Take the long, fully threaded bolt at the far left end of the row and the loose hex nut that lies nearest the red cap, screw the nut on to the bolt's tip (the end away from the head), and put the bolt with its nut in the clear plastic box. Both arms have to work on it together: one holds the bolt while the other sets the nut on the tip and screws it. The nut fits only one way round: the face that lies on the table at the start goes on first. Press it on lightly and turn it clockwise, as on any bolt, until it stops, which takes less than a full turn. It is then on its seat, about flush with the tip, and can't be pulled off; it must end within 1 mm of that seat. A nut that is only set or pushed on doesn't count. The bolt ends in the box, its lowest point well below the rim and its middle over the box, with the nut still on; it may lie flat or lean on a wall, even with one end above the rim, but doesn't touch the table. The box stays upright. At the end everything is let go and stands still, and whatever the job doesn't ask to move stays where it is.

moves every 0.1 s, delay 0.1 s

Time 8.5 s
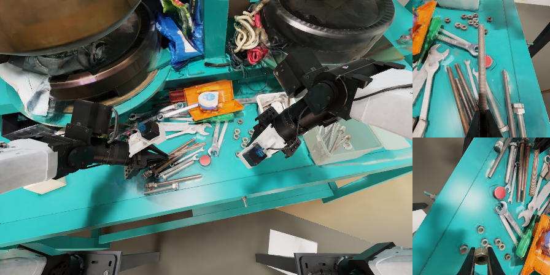C562 R525610303448585497439465571016 L474624301580558516523495403009

R479443494512487540490 L539462495509517471492
R477458494509489530490 L525467498508511479492
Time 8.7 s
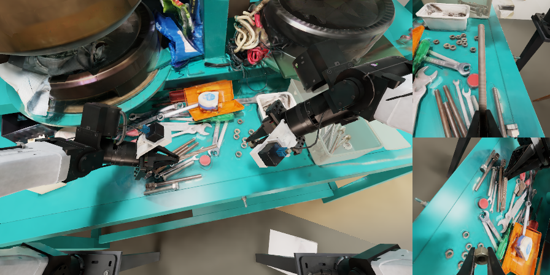C562 R523603302433574498442449563016 L481621300588547510514495401009

R476467496510490521490 L515474499506508485492
R475477498511491514490 L508480499505505490492
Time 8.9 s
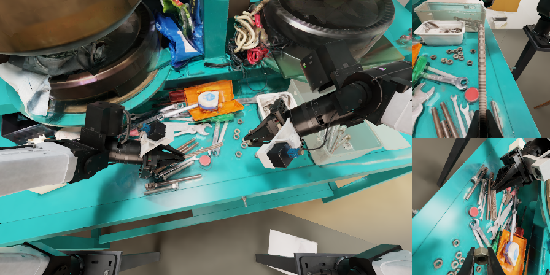C562 R520599301424565497446440560016 L485618300592539507510496401009

R475487498512492510490 L505484499504504493492
R481489497509494507490 L504487498503504495492
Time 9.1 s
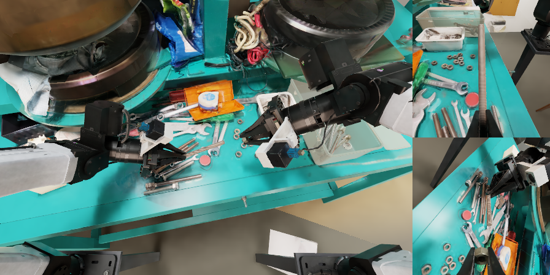C562 R517598302422562497447436555016 L485617300593537507509497400009

R488488499507496506490 L503489498502504495492
R493485501505498506490 L503490498502503496492
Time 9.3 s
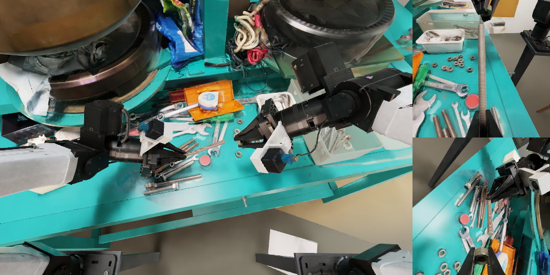C562 R515599301421561496446434552016 L486616300593535506508498400009

R494486500504498505490 L502492500502502497492
R495487499503498505490 L501495501
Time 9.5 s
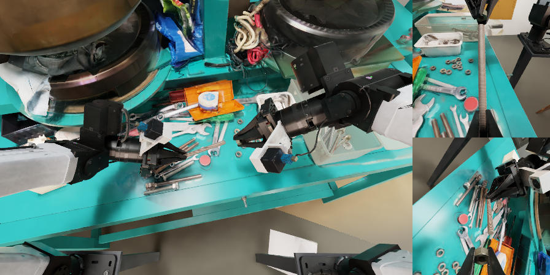C562 R515598301421561497446433551016 L486615300594533505506498400009

R495487499503498505490 L500497501
R496488498503499504490 L500498501
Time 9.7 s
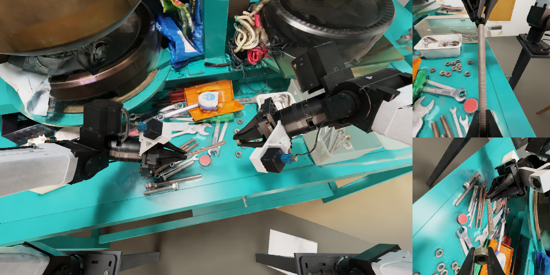C562 R515598301420560497446432550016 L486614300595532504505498400009

R496489499502499503490 L500498502
R498491499 L500499502
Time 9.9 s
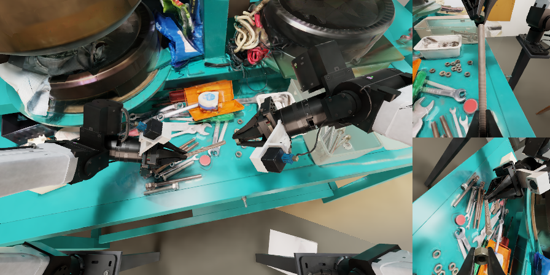C562 R514597301419559497447431549016 L486614299595532504505498400009

R499496499 L500499502
R500498501 L500499502
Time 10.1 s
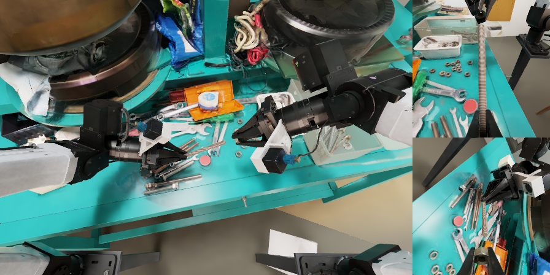C562 R514596301419558497448430548016 L486614299595532504505498400009

R500498501 L500499502
R500498501 L500499502
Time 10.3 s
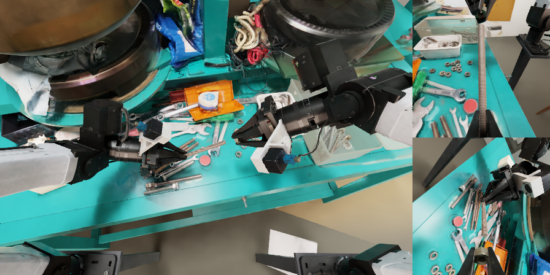C562 R514596301419558497448429548016 L486614299595532504505498400009

R500498501 L500499502
R500498501 L500499502
hold
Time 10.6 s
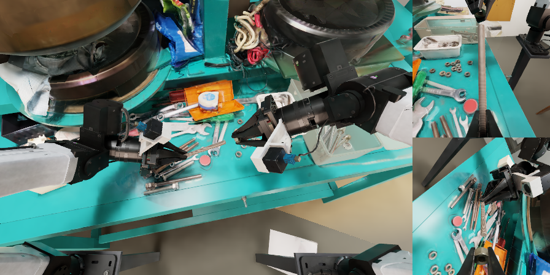C562 R514595301418558497448429548016 L486614299595532504505499400009

hold
hold
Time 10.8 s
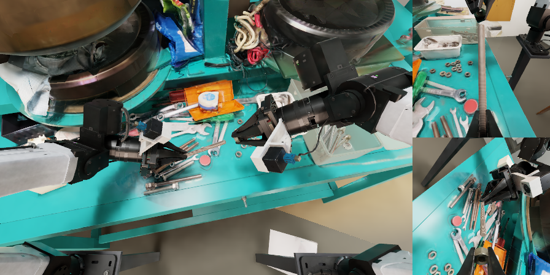C562 R513595301418558497448429548016 L486614300595532504505499400009

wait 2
R497502500503499500490
R494503499506498499490
R492505499507498499490
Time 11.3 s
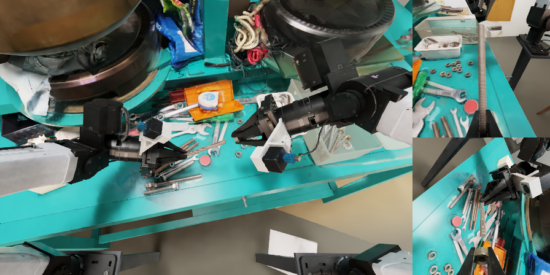C562 R513595301418557497448429547016 L486614300595532504505499400009

R492509500506498499490
R495513501504499498490
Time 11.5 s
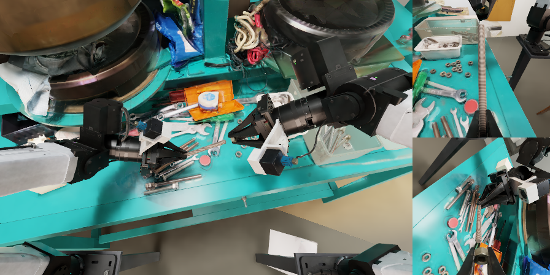C562 R511594300418557497448426543016 L486614300595532504505499400009

R497515502502500498490
R499514502
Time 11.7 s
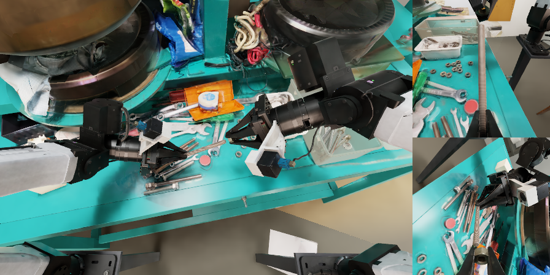C562 R510594300418556498448425541016 L486614300595532505505499400009

R501514501
R502514501499501497490
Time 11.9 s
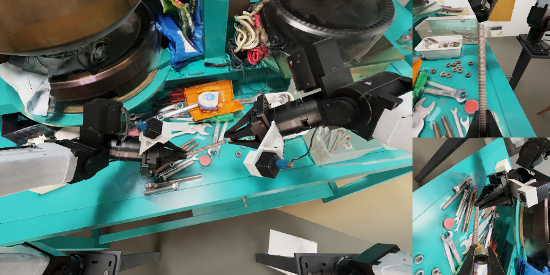C562 R509594300417556498448424539016 L486614300595532505505499400009

R502514500499501497490
R502514500499501497490
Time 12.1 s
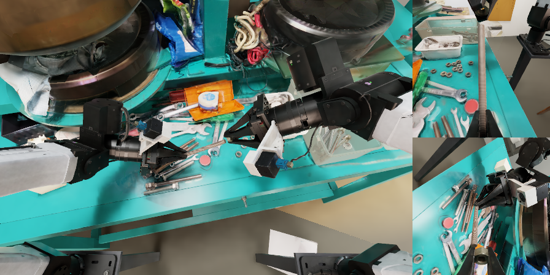C562 R509594300417556499448424539016 L486614300595532505505499400009

R502512500499501497490
R501508501
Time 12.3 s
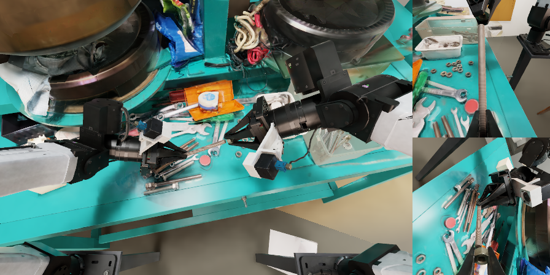C562 R510596300418557499447425540016 L486614300595532505505499400009

R500505501
R500504500
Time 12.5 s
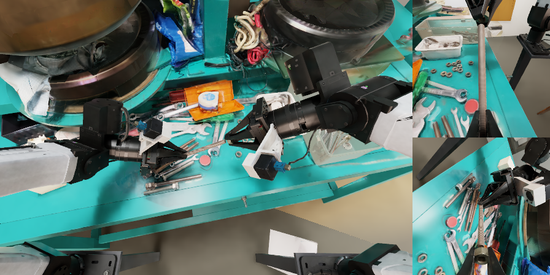C562 R510596300419558499447425540016 L486614300595532505505499400009

R500503499
hold
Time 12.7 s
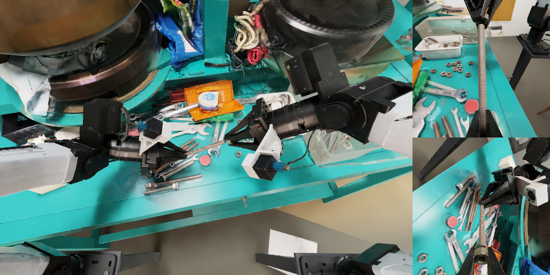C562 R510597300419558499446426540016 L486614300595532505505499400009

hold
hold
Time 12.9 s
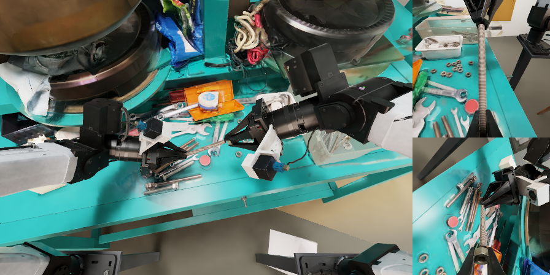C562 R510597300419559499446426540016 L486614300595532505505499400009

R499501501
R499501502
R498502502
R497500501501499501490
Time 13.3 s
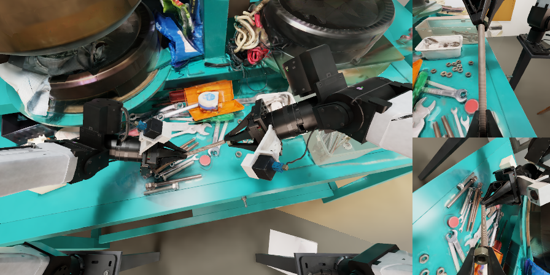C562 R510598300419559499446426541016 L486614300595532505505499400009

R497499501
R497500501
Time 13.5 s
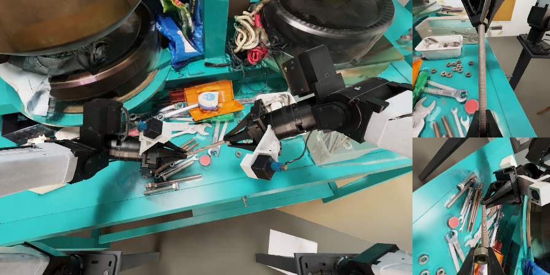C562 R509598301419559499446426540016 L486614300595532505505499400009

R496500500502499501490
R497501500
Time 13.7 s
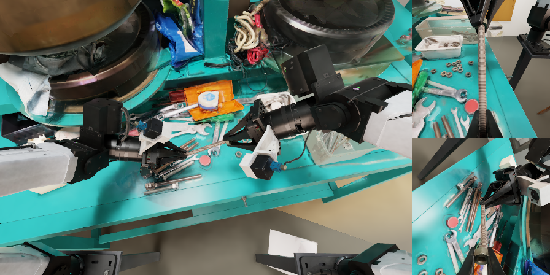C562 R509598301419559499446426540016 L486614300595532505505499400009

R497501500502499500490
R497502500
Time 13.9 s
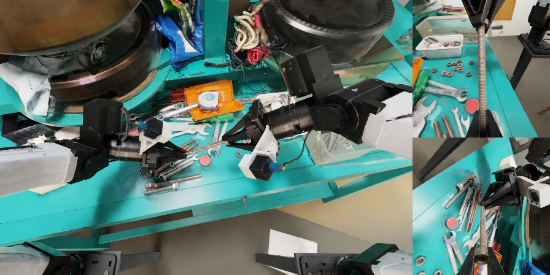C562 R508598301419558499446425539016 L486614300594533505506499400009

R497503500
R497504500501499500490
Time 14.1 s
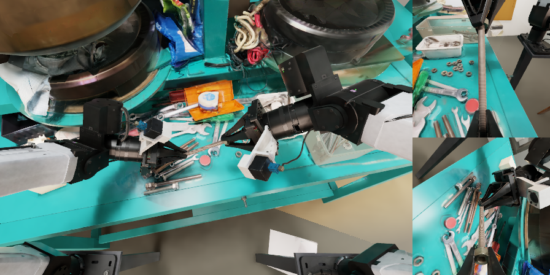C562 R508598301419558499446425538016 L486614300594533505506499400009

R498503499
R498502499
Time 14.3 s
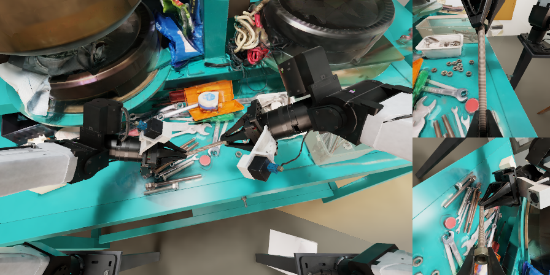C562 R508599301419558499446425538016 L486614300594533505506499400009

R498502499 L501498499
R498502499 L501498499
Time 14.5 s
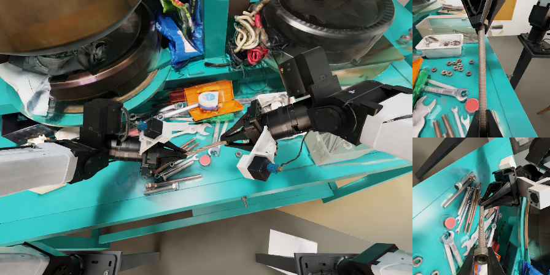C562 R508599301419558499446425537016 L486614300594533505506499400009

R498502499
R498502499
R498502499 L501498499
R499502499 L501498499
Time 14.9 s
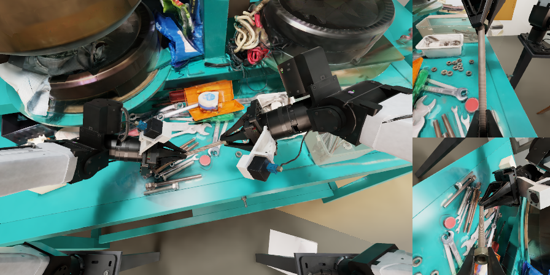C562 R508599301419558500446425537016 L486615300594533505506498400009

R499501499 L501498499
L501498499
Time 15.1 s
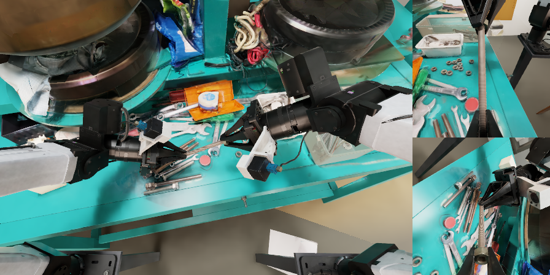C562 R508599301419558500446424537016 L486615300594533505506498400009

L501498499
L501498500
L501498499
L501498499
L501498500
L501498500
R499501499488507499490 L501498500
R498502498476516499490 L501498500
R498502498459528499490 L501498500
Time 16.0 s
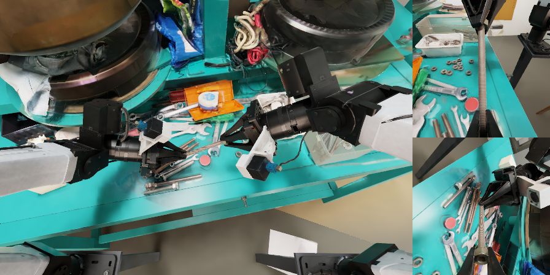C562 R508599301419558499447426542016 L486615300594533505506498400009

R499502498447537499490 L501498500
R499502498439543500490 L501498500
